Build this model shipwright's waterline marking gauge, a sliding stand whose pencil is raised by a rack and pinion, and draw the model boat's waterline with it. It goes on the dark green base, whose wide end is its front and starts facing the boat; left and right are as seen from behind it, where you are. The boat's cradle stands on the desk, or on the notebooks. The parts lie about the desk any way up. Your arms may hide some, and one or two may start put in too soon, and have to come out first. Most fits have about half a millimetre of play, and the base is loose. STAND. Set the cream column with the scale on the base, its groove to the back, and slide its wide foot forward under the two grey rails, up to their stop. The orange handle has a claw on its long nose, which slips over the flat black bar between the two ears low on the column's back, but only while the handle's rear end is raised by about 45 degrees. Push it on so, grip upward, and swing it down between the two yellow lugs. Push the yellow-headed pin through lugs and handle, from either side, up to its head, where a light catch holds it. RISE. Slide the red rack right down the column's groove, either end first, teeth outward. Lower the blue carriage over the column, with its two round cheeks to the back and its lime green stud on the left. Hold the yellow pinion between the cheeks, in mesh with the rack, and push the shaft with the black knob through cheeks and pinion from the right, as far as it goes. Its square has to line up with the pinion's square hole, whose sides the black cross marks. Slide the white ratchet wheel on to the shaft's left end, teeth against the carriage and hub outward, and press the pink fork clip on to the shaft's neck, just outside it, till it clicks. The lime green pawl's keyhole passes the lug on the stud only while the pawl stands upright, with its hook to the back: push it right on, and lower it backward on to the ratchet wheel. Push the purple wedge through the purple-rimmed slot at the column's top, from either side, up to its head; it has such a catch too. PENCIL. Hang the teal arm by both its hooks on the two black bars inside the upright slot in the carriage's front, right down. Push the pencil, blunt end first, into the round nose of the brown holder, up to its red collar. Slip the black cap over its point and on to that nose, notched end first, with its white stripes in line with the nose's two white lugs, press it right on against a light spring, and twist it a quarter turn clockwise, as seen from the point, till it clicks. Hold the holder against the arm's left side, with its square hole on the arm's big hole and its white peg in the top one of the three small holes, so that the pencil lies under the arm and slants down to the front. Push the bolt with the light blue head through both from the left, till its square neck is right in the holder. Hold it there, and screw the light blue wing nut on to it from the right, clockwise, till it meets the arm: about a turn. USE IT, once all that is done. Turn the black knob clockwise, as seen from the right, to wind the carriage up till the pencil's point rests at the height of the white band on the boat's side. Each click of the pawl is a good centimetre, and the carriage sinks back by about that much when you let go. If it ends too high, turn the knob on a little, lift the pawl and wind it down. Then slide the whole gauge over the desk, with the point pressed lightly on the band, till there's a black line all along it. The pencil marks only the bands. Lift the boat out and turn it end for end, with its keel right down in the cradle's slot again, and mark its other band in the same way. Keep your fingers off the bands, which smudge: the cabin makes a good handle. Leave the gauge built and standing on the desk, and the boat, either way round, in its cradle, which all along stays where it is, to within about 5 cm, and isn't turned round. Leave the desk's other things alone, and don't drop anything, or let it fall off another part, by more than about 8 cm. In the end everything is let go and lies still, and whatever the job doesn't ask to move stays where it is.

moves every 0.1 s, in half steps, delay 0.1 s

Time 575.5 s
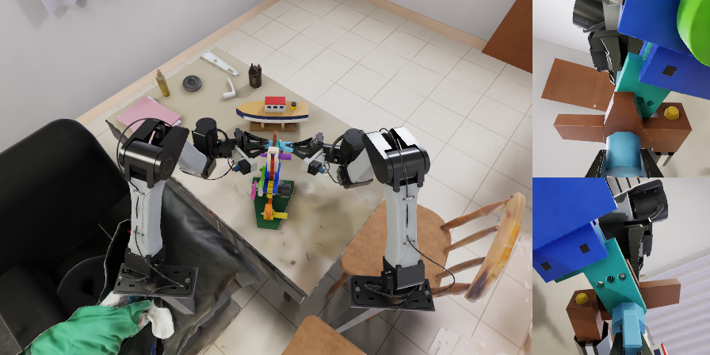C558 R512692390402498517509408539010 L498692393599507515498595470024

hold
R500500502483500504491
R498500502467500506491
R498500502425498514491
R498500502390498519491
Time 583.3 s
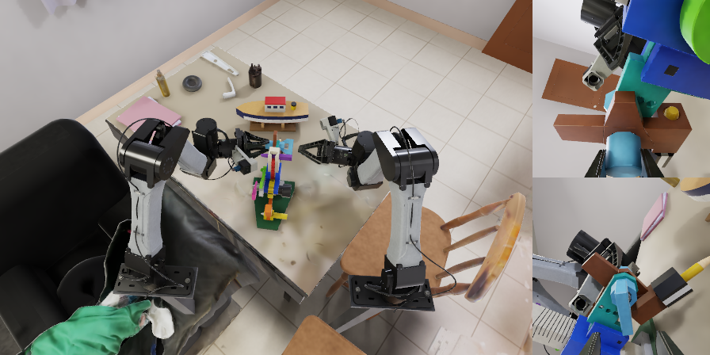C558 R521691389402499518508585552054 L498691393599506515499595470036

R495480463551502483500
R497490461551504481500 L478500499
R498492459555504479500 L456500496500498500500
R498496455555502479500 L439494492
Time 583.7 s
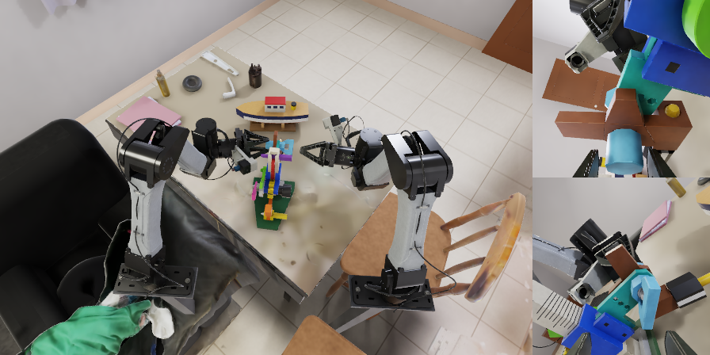C558 R522687384402503520516570570055 L496691394598506516499596470037

R496500453555500479500 L432492481
R497504449555500479500 L433476473
R497508447554498477500 L432460468502506500500
R497512445552498477500 L430454468502508500500
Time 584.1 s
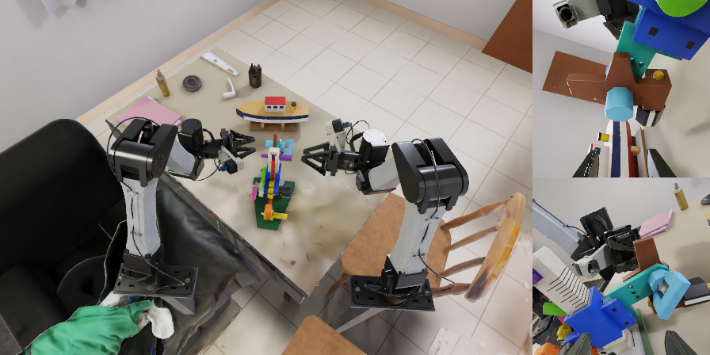C558 R523685377403507521522548585055 L485692394598508519499594467037

R497512445554496477500 L430452466506508501500
R498516441554494477500 L454464467506508499500
R500520439552492475500 L480474469508510497500
R501524437550492475500 L496488471504510499500
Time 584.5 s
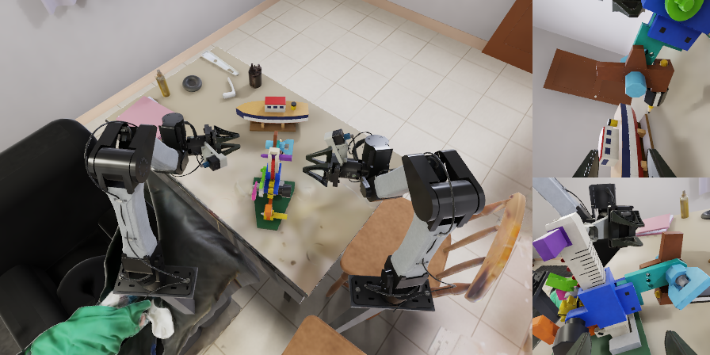C558 R523685369403513522525523594055 L476687393598507519499595469037

R501524437552490475500 L499490476502506498500
R501528436552488477500 L499492478
R503530436550488477500 L497492479
R501528452535490483500 L498490486
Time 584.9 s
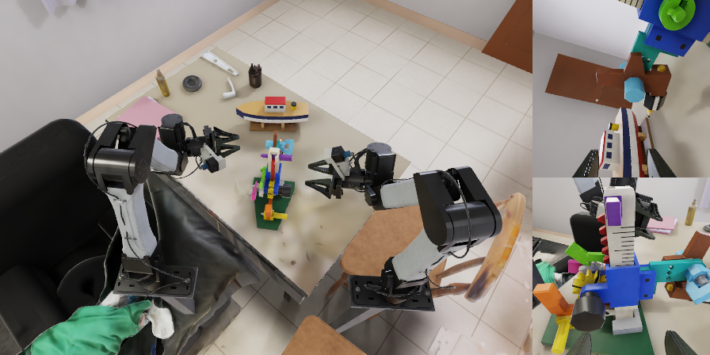C558 R525687361404519522522495598055 L476687391598507517498595469037

R496530457530490484500 L499490492
R492534458524490485500 L499494496
R490534456518492486500
R486530468512494489500
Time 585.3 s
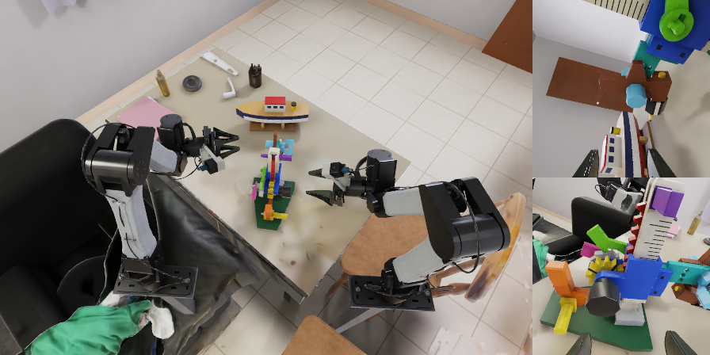C558 R524688356405521522517477596055 L476685390599506516499596470037

R483528477503496492500
R480528483499498494500
R480532483495498495500
R480536483491498495500
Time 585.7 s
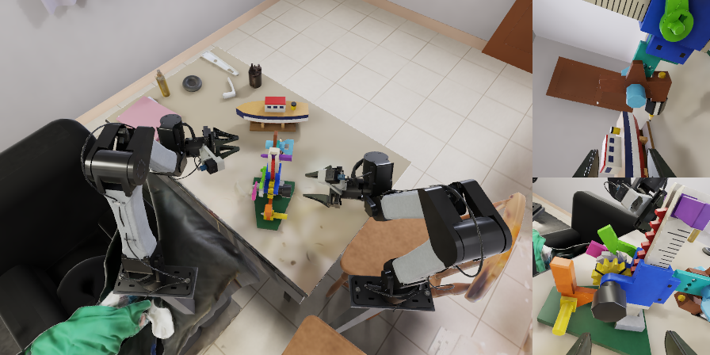C558 R521687355405521522514468594055 L476685390598506516499595470037

R482542481489500494500
R488538482487500494500
R494538483484500496500
R496536483482500496500
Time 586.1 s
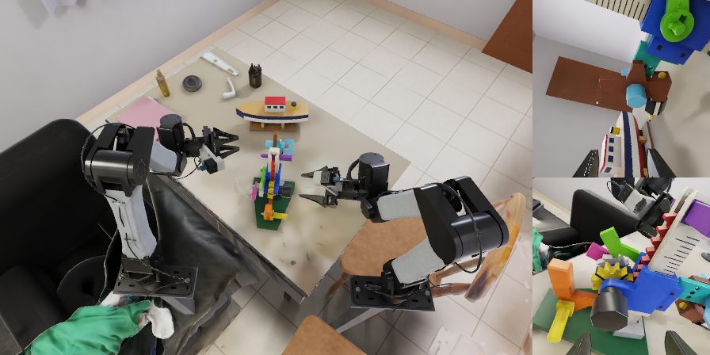C558 R520688355405522522514466593055 L476685390598506516499595470037

R497536481482500496500
R497532481484500496500
R497532481484500498500
R498528486486500498500
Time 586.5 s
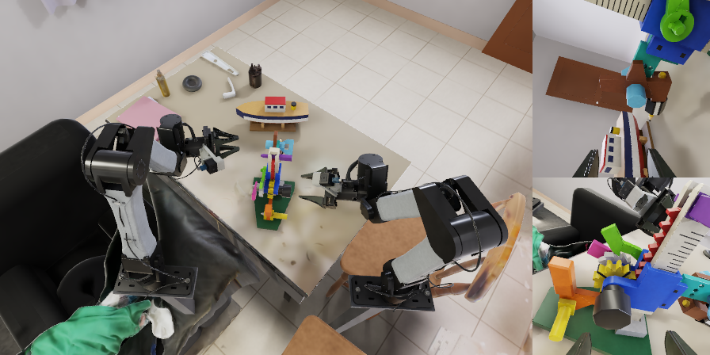C558 R519691354405523521514469594055 L476685390598506516499595470037

R499518492490500499500
R501504496
R500502498
hold
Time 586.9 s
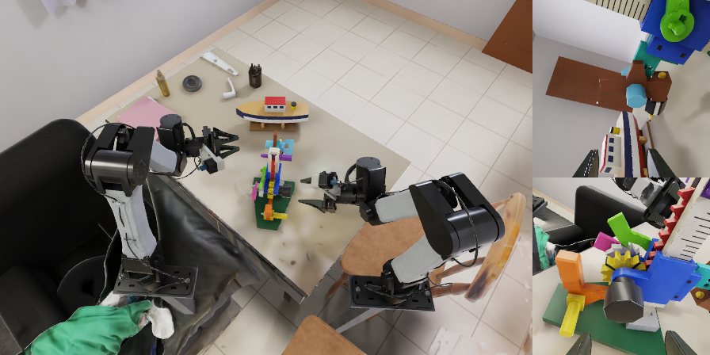C558 R519693353405525521514473595055 L476685390598506516499595470037

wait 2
R484504500508500499500
R469508502514500498500
R473512502510502497500
R479514507503504496500
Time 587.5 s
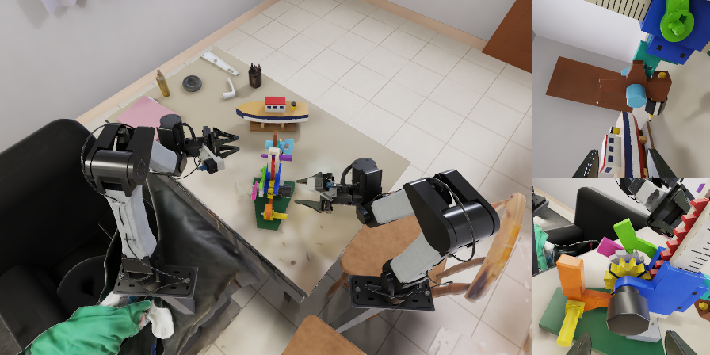C558 R515693352405523520512467594055 L476685390598506516499595470037

R480510511502506498500
R480506513
R486502514
R488500514
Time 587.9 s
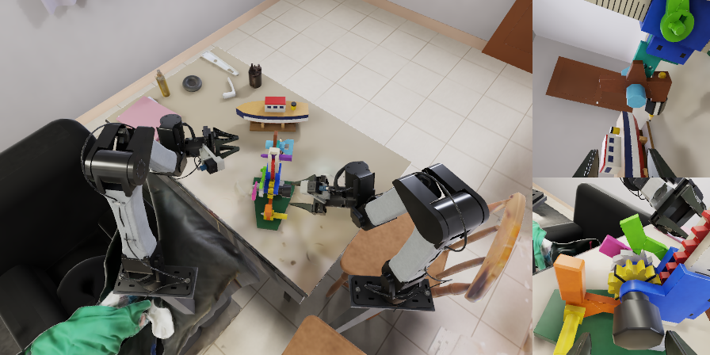C558 R512696352405524521512467594055 L476685390598506516499595470037

R486496516
R481496518
R479494519
R481490520
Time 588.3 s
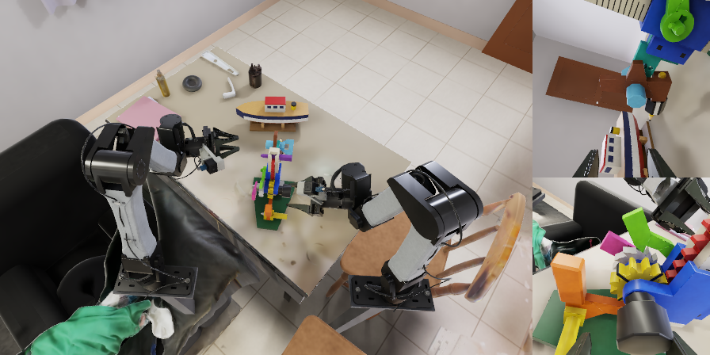C558 R510697352406525521513468594055 L476685390598506516499595470037

R487488518
R492486517506502503500
R494486517506502503500
R494486517506500503500
